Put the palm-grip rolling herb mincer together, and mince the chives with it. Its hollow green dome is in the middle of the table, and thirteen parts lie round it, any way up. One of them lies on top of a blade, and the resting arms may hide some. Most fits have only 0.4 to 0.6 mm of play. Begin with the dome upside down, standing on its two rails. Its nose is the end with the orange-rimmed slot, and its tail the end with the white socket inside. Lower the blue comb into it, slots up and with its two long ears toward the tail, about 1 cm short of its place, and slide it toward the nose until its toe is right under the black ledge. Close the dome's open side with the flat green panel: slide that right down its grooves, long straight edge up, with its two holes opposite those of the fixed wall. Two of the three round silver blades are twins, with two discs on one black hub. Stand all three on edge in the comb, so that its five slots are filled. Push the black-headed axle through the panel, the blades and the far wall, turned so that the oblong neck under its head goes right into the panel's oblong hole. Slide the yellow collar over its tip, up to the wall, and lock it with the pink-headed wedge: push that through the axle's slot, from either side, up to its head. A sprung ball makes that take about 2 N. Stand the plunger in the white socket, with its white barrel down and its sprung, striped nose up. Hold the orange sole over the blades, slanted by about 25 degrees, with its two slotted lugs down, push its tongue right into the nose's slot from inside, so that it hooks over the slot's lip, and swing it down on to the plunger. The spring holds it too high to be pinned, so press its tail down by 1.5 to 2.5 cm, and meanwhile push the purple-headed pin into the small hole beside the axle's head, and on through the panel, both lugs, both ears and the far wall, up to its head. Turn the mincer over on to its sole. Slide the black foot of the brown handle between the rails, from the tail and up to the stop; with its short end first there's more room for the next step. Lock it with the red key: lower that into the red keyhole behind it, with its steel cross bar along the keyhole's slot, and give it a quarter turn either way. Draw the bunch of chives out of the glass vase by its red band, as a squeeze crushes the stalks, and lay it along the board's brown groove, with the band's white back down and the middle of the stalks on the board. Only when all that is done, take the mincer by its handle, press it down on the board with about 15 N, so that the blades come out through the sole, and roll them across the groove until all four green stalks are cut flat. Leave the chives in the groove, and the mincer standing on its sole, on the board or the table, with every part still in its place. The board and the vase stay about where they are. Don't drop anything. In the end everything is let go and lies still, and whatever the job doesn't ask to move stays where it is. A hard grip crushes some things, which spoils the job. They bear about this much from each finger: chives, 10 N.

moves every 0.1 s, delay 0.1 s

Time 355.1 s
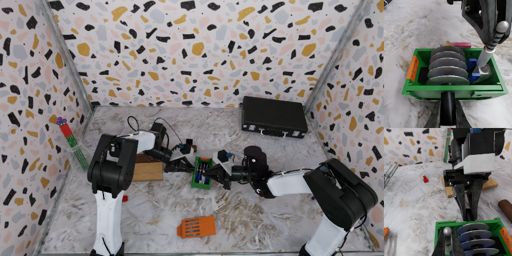C548 R516683358405527517519504598008 L506700371585551485484498401018

R496486497506497506493
R496488498505497505493
R497491498504497504493
R498494499503498502493
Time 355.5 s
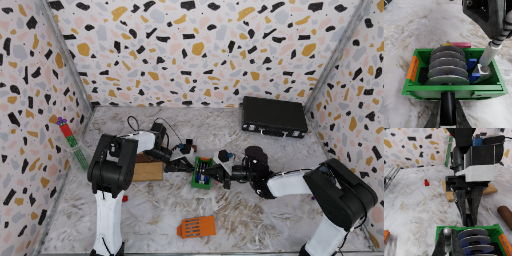C548 R515680357404523517517501598008 L506700371585551485484498401018

R499497500
hold
hold
hold
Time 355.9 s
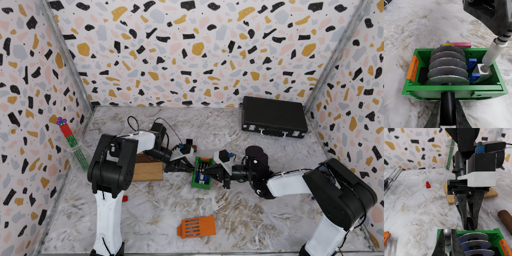C548 R515679357403521516516500599008 L506700371585551485484498401018

hold
R500503499
R500506498
R500509497
R501511497500501498493
R502511497
R502509498
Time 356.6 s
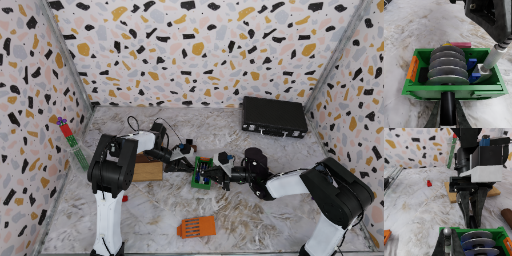C548 R515681356403522515515500599008 L506700371585551485484498401018

R502507499
R501505501
R501503502
R501503502
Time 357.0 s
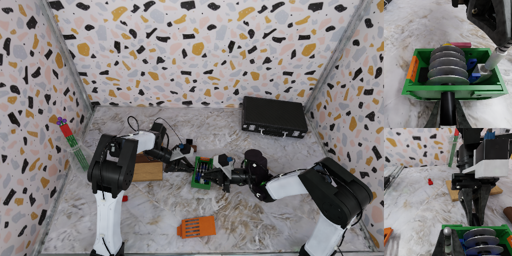C548 R515683355403522514515500599008 L506700371585551485484498401018

R501503502
R501503502
R501503502
R501502502
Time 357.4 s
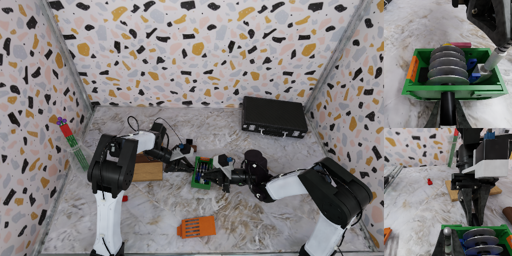C548 R515683355404522515515500599008 L506700371585551485484498401018

R501502501
hold
hold
hold
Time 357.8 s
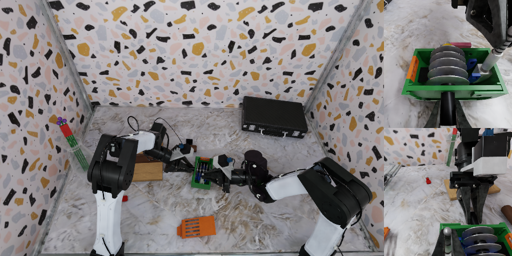C548 R515683355404523516516499599008 L506700371585551485484498401018

hold
R500501500
R500504500
R500506500
R500507500499500500493
R500506500
R500506500
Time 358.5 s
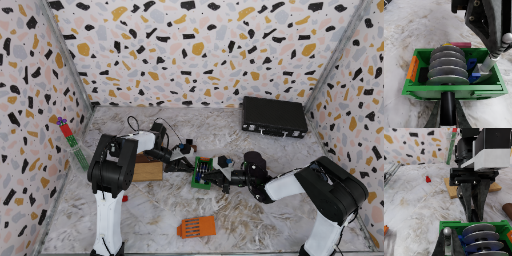C548 R515686355404523516516500599008 L506700371585551485484498401018

R500506500
R500507500
R500505500
R500505500
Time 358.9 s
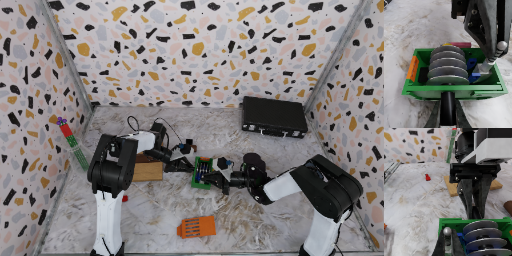C548 R515688355404523516516500599008 L506700371585551485484498401018

R500506500
R500505500
R500502500
hold
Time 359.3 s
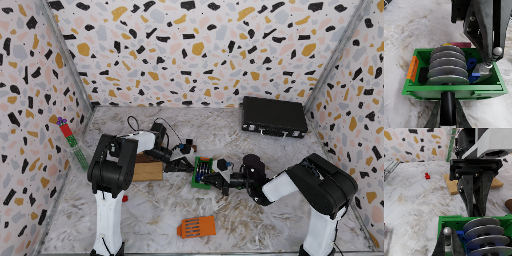C548 R515690355404523516516500599008 L506700371585551485484498401018

hold
hold
R500500500499500500514
R500500500499500500514
R500500500499500500511
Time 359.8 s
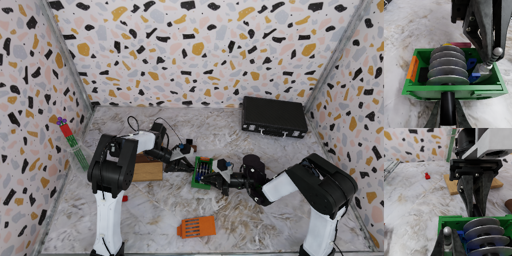C548 R515690355404523516516499599015 L506700371585551485484498401018

hold
hold
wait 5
R511497498500500500513
R523495497500500499513
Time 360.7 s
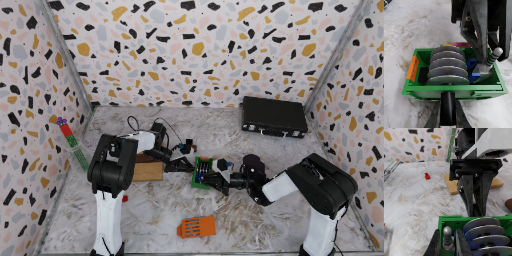C548 R515690355404523516517500599024 L506700371585551485484498401018

R536491493501500499507
R544483493
R527470500499501500500
R508463507493504499500
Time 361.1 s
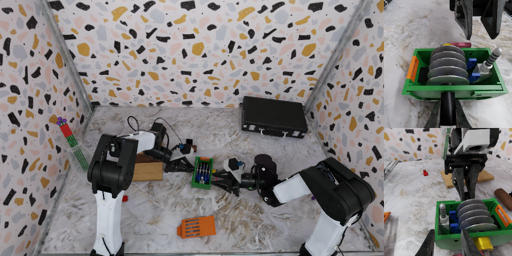C548 R527688355405524520521502598033 L506700371585551485484498401018

R508475520485512496500
R519490533479520494500
R534509538473527492500
R543518539470531492500
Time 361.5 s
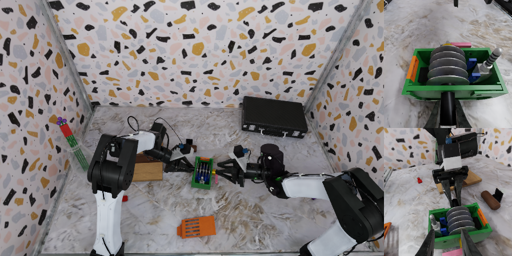C548 R530679362408528528532511594033 L506700371585551485484498401018

R546514536472532493500
R547508533474532494500
R550504530476533494500
R552504526476533494500
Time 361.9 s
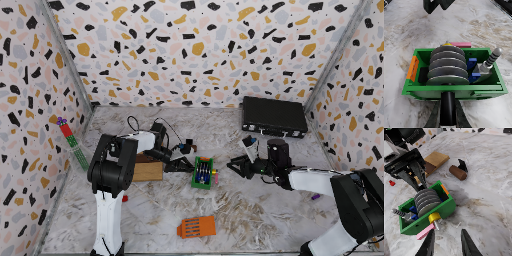C548 R544686372423546544560533573033 L506700371585551485484498401018

R555505520476534494500
R557505515477534495500
R559504509477534495500
R560502505478535495500
